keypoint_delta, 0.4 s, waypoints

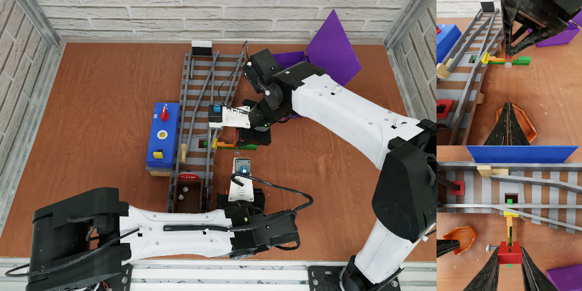R 54 617 327, -40 92 1, 2 -1 100, 32. L 48 647 215, -1 58 81, 100 1 0, 0. Camera 716, 0 90 44, 100 0 0

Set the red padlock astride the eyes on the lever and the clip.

R500512500500500506500500494 L500500500499500500499499500
